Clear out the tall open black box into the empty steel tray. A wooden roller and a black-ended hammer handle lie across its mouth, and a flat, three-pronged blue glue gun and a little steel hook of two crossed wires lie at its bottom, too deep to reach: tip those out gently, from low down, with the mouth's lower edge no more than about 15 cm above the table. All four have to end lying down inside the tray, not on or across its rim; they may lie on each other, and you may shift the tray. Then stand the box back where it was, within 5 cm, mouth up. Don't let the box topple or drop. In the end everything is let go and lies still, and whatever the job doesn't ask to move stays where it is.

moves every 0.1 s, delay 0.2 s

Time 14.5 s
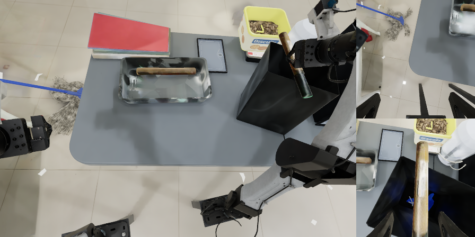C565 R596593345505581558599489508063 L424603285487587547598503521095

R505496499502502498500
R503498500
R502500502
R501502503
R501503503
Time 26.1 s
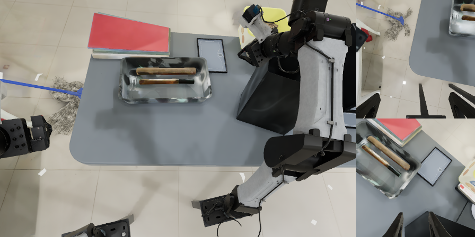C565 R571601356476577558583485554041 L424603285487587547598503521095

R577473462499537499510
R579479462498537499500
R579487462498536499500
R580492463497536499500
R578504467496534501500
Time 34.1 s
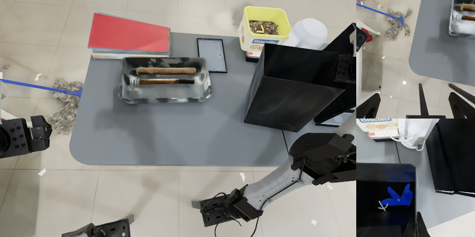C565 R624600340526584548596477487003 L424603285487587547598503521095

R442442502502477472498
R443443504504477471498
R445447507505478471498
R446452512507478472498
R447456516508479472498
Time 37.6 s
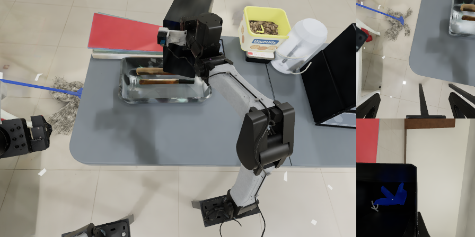C565 R513607391470511595495401510003 L424603285487587547598503521095

R503431468537506497498
R503433468537506497498
R504434467537506497498
R504436466537506498498
R505437465537506498498
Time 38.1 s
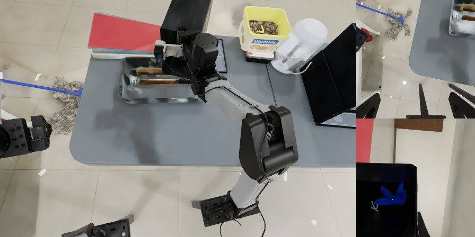C565 R510608384469499595492400496003 L424603285487587547598503521095

R504438463536506498498
R504439462536505498498
R504439462536506498498
R504440462535505498498
R504442462535505499498
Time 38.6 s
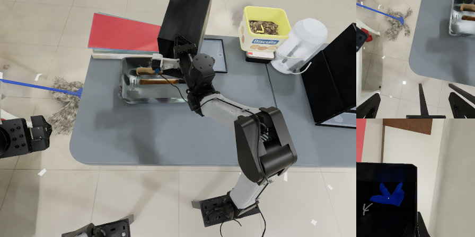C565 R508611376467485593488403481003 L424603285487587547598503521095

R504450468530505499498
R503465475521504500498
R504465481518504500498
R505462484518504501498
R506463487517504501498
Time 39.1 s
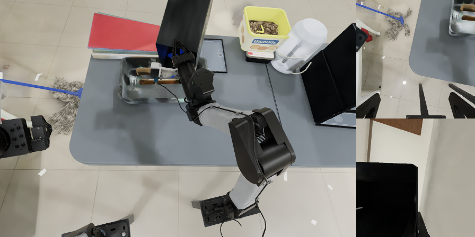C565 R507609370467474591485407468003 L424603285487587547598503521095

R506469489514504501498
R505474490511504501498
R505477491510504500498
R504480492508503500498
R503484494506502501498
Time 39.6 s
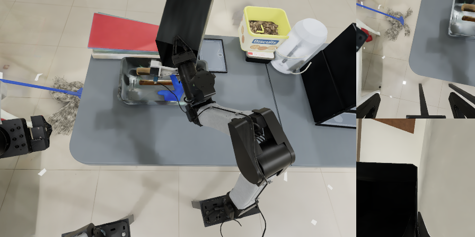C565 R508603368468466588485410459003 L424603285487587547598503521095

R503490496503502501498
R502496499
hold
R500504502
R499505502
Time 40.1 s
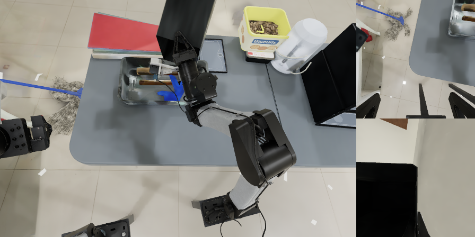C565 R509598366470459586485413453003 L424603285487587547598503521095

R499505502
R499505502
R499504502
R499504501
R499503501
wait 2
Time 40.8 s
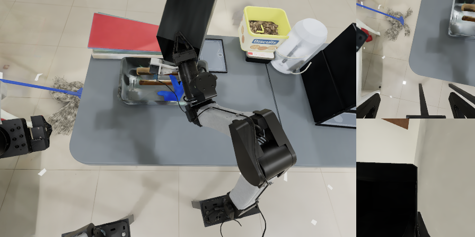C565 R508599367470461587484412455003 L424603285487587547598503521095

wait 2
R503506502494501501498
R506512505487503503498
R513511501479506506498
R519508496474509508498
R525501488472510510498
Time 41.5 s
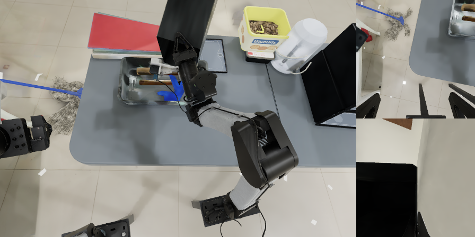C565 R510600367473470592486407466003 L424603285487587547598503521095

R528497484471511512498
R531500483471512512498
R531504483470513512498
R533504484471514512498
R535503482472516512498
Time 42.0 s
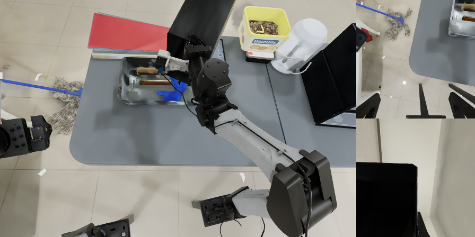C565 R521591358488495599499400495003 L424603285487587547598503521095

R540503481473517512498
R545504480474519512498
R551507480474520513498
R556509480474522514498
R559511479474523515498
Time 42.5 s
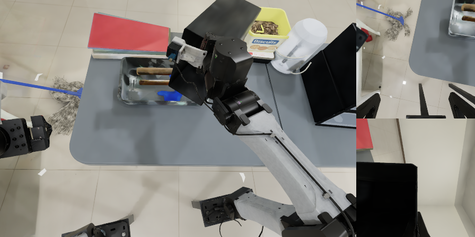C565 R534585351503521598517403520003 L424603285487587547598503521095

R558512477475523517498
R557515477475523519498
R556519478475523520498
R554525480474523523498
R552528480474523525498
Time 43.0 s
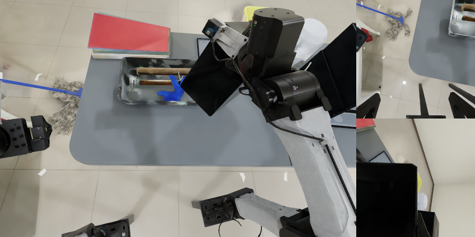C565 R555579344521541589542414529003 L424603285487587547598503521095

R552529480476523528498
R552528479478523529498
R552528479481523531498
R552528481483523532498
R554531486487523533498
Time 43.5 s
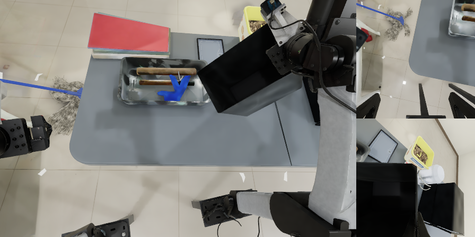C565 R582578338529565570578441522003 L424603285487587547598503521095

R556533491490524534498
R561538497494524532498
R566539503498523530498
R571544509500522525498
R575545515502520520498
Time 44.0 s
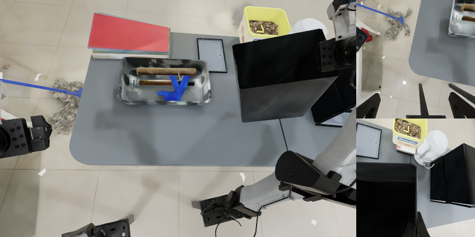C565 R609583335529575559594467496003 L424603285487587547598503521095

R568551518502516517498
R561555519502514515498
R536559511496509515498
R515563503490505517498
R503555501489502516498
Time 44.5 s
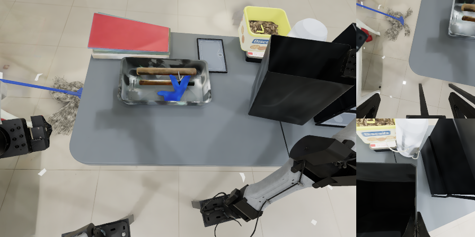C565 R636600339530580552594482472003 L424603285487587547598503521095

R500545501491501514498
R498535500493501512498
R497529499494501511498
R496528499494501510498
R496527499494501510498
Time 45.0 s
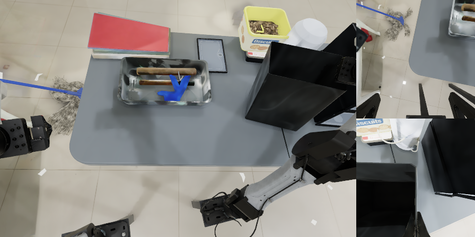C565 R637606340527583549595485473003 L424603285487587547598503521095

R496527498494501510498
R497527498494501510498
R496525498495500509498
R497522497495500507498
R497517496495500505498
R498513496495500503498
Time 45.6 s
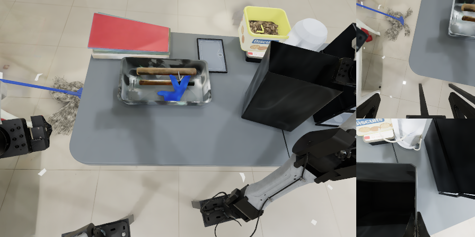C565 R637609340522585548595491472003 L424603285487587547598503521095

R499509496496499501498
R500505496496499500498
R501503496497499499498
R501502496497499499498
R501502497498499498498
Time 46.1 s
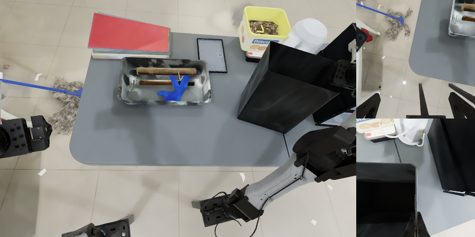C565 R636612340519586547596495471003 L424603285487587547598503521095

R501502497498499498498
R501502497
R501502497
R501501497
R501501497
R500501497
R500501497
R500501497
R500501497
